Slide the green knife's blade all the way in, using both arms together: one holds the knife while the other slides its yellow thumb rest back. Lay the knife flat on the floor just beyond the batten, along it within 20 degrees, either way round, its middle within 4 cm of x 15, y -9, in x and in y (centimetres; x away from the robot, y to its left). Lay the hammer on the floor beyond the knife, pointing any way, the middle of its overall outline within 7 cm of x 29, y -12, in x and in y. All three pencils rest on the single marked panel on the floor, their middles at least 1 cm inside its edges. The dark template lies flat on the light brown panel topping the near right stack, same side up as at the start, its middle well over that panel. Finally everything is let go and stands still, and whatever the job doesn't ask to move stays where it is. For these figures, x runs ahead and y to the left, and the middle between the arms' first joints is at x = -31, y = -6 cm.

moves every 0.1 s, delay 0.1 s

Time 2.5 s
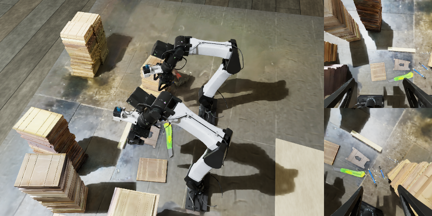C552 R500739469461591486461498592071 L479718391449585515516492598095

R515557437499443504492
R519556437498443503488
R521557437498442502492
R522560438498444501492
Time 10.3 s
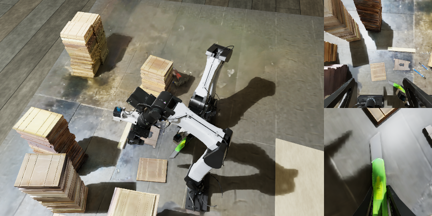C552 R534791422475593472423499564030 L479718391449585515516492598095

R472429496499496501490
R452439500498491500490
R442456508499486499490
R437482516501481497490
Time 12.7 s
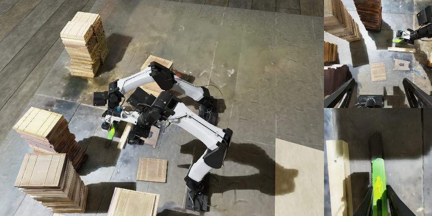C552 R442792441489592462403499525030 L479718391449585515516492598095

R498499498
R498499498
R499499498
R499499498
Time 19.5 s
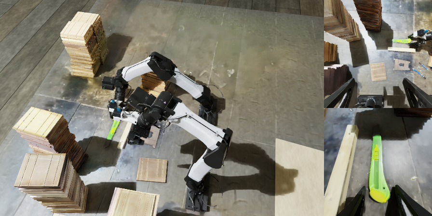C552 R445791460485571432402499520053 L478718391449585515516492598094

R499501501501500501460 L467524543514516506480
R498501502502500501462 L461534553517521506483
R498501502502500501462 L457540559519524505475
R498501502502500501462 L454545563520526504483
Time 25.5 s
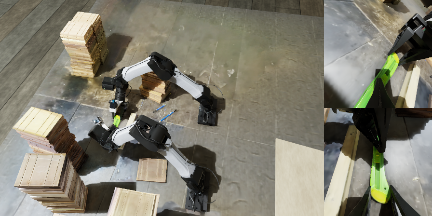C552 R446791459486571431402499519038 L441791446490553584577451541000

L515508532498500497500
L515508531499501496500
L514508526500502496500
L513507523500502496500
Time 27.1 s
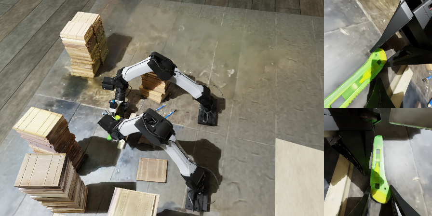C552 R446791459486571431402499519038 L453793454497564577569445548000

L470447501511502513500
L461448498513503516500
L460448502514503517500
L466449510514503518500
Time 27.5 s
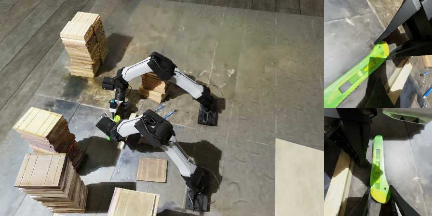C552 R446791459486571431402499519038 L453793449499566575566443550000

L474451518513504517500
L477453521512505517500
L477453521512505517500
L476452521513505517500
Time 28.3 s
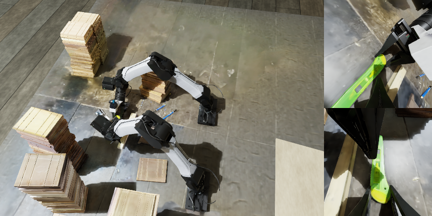C552 R446791459486571431402499519038 L446783451495558581573446543000

L493495503502500504500
L496500501
L498502500
L500504499
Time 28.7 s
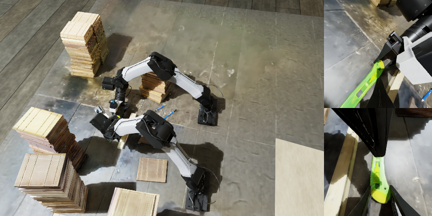C552 R446791459486571431402499519038 L444780452492555583576449541000

L501505499
L501505499
L501505498
L501505498
L501505499
L501505499
L501505499
R499500501500501500534 L508483490496497500500
R499500501500501500534 L516461482494495501500
R500501501500501499530 L533454466488492499500
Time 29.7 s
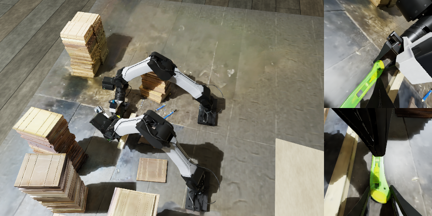C552 R444791460483572432402495519055 L445779451492556582575449542000

R509502497498500494500 L545451455484490499500
R509503497498500494500 L557467445479488496500
R509503497498500494500 L563487440476488492500
R510487496497500495500 L566500436473487489500
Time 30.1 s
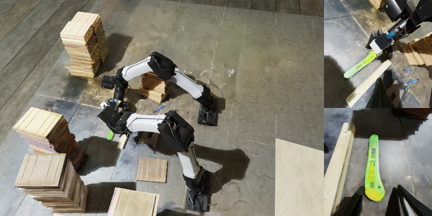C552 R443791461482572433402494520071 L457761440484564575573457553000

R510471496497500496500 L566503433472487488500
R506441494498500502500 L567500431471488489500
R499410492499500510500 L568498430471488490500
R509404482500501514506 L569498430470489490500
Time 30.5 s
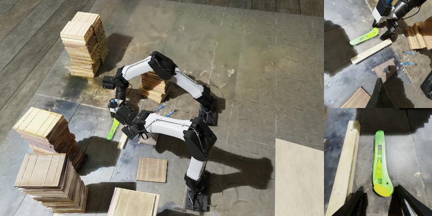C552 R448789461488576436402502520071 L476756423482580557565467568000

R521411472500502514506 L569499429470489489500
R543441460501502509510 L565500431470490490500
R550468456502503505508 L561502433471491490500
R553489456503504503512 L549504445475493491500
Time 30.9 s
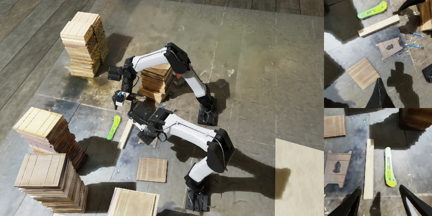C552 R461770455484580442402496521081 L494751406482591536560481578000

R550495458504506504509 L538505455479494492500
R547504460503506505507 L524507468485495494500
R545512462503506504500 L515506478489495496500
R530513470501506504500 L509505484492496498500
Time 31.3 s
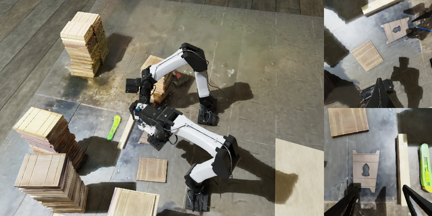C552 R486777444491587452402501522093 L504751396486596522557489582000

R517510476499506504500 L507504487494497498500
R497496483495505507500 L506504489495497498500
R486486485493504509500 L505504489495497498500
R482479485491502510500 L505504491496497499500
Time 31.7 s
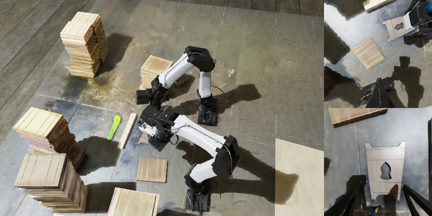C552 R497786440494592461403505526094 L505751395487597519556491583000

R484478485491501510500 L503503494497498499500
R486479484490500509500 L502501497
R487479484490499508500
R491482485491499507500
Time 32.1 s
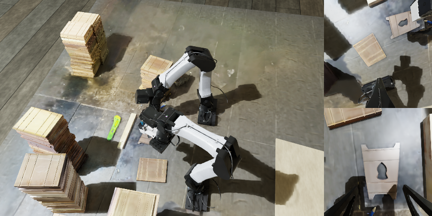C552 R495785440490591461404501528094 L506752393487598516554493584000

R495488487492498504500
R497492490494499502500
R500497494496499500500
R501499497
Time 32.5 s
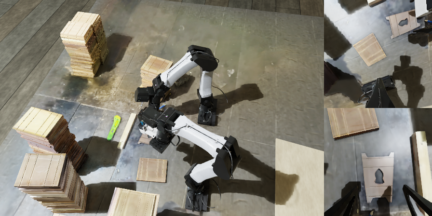C552 R493781437486588455404498527094 L506752393487598515554494584000

hold
hold
hold
hold
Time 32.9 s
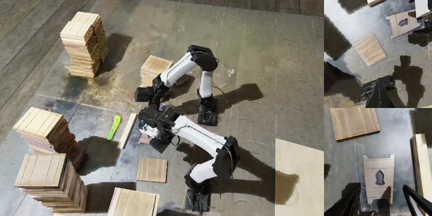C552 R493781436486587453404499527094 L506752393487598515554494584000

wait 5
R498512501
R496522501
R498531501
R501536502
R501529502
R498520501
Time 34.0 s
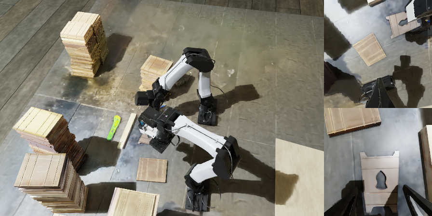C552 R494789437488588453404501527094 L506752393488598515554494584000

R497512501
R498508501
R499507501
R501507502
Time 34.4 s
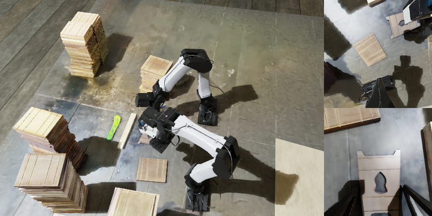C552 R493791436486587453404499527094 L506752393487598515554494584000

R502507502
R502506502
R501504502
R500503502
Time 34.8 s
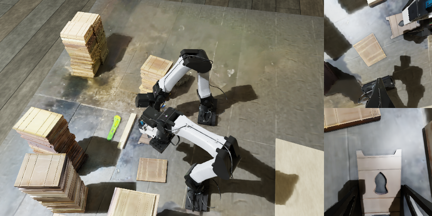C552 R493792436486587453404499527094 L506752393487598516554494584000

R500503502
R501503501
R501503501
R501503502
R501503502
R501503502
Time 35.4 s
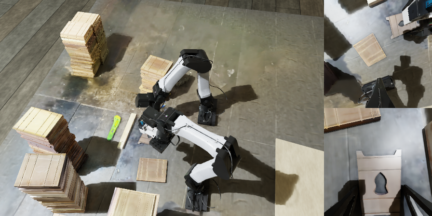C552 R493792436486587452404499527094 L506752393487598516554494584000

R501503502
R501503502
R501502502
R501502502502500500466
R501503502502500500466
R499502502502500500478
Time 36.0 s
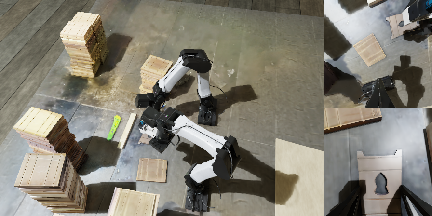C552 R493792436487587452404500527082 L506752393487598516554494584000

R499502502502500500478
R499502502502500500478
R503491503
R507480504503500499490
R506452507502502500490
R504424509501503502490
R508405515499513504490
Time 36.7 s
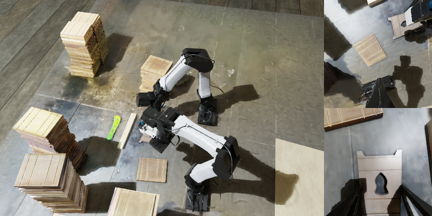C552 R495788438488589455404501527082 L506752393487598516554494584000

R515401522498521503490
R530413534498531497490
R538425540497537492490
R537431544497540491490
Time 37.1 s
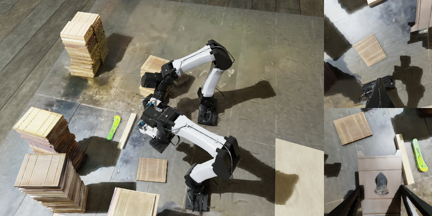C552 R497761445473588460411494545082 L506752393487598516554494584000

R536431546497541492490
R530430550497541494490
R528430553497542495490
R523433559496543496490
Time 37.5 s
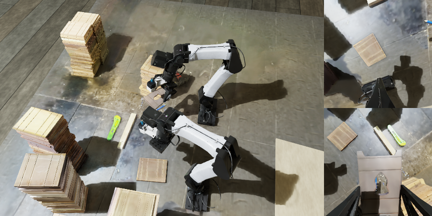C552 R503741461463589473437497577082 L506752393487598516554494584000

R520436562496545498490
R512446567497547500490
R506456569497548502490
R499471565498545504490
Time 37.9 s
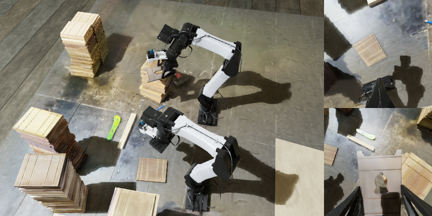C552 R503723485455589494480497598082 L506752393487598516554494584000

R494480561499542506490
R490488549501535509490
R485489542503530513490
R487507529503521511490
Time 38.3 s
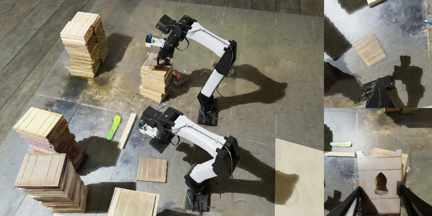C552 R501723505458590512520497598082 L506752393487598516554494584000

R492528519501513508490
R495527510500507507490
R495511506502505509490
R493496504504503511490
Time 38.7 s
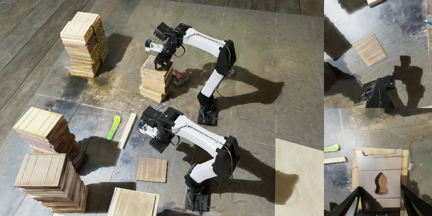C552 R500736510462591515532498595082 L506752393487598516554494584000

R497501501502503508490
R499499500501502506490
R500497499500502504490
R500497499499502503490
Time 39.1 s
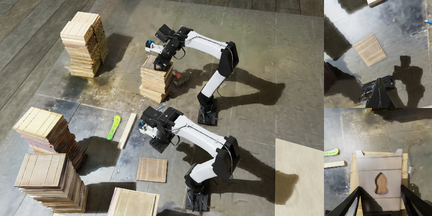C552 R498737511457588518533497594082 L506752393487598516554494584000

R500497499499502503490
R500497499499502503490
R501497499499502503490
R500497499499502502490
R500497499
R500497499
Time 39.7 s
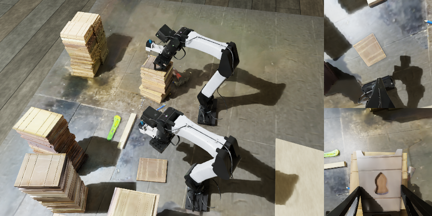C552 R499737511456588519535498594082 L506752393487598516554494584000

R500497499
R500497499
R500497499
R500497499
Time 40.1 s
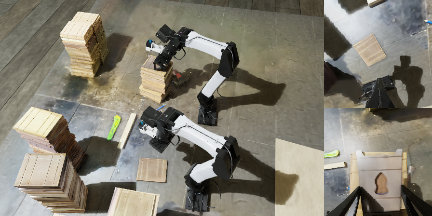C552 R499737511456588519536498593082 L506752393487598516554494584000

R500497499501499501514 L495502520503512503514
R500497499501499501513 L489505540506524506506
R500497500501499501511 L488511563509541508506
R500497500 L488516576512551508500
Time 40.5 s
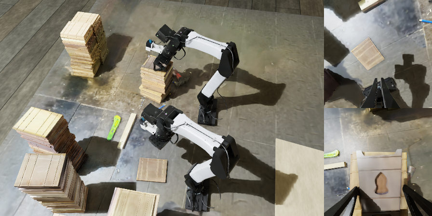C552 R499737511456588519536498593094 L505753399487597519565494576007

R504491497499499498500 L490520583515557506509
R508486495497499495500 L493522585517561504507
R511457497499500499500 L494521584519562501509
R512433499502500505500 L496517585522562499506
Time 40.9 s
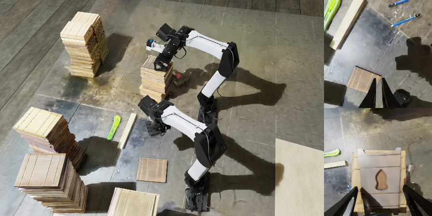C552 R500734511457588518536498593094 L502762421501595532594489531014

R525448498502503505500 L499513580523559497508
R539477495499504503500 L503512573523556494505
R551512493496506499492 L506511564521552492507
R553527494494506498492 L508510556518548490505
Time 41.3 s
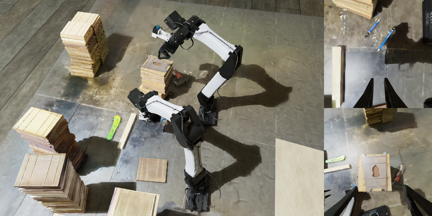C552 R507718512451584524542498591092 L498769445525588541595485474023

R554542499493507498488 L511511550516543490506
R554551505492507499493 L513512545514540489500
R547556517492508500489 L513520543513532492500
R538553527494507503493 L511528543512525494500
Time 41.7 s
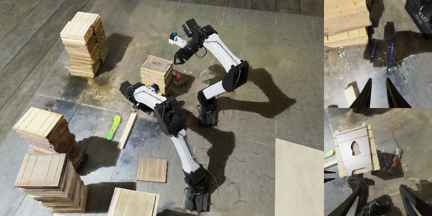C552 R528733514458587525557504582078 L494774465545580539576489436030

R520554538495508507489 L515529531508516495500
R509558547496511509492 L516525523505510495500
R492557549497511510490 L514513511503505495500
R482551552499513511494 L508504507503502495500
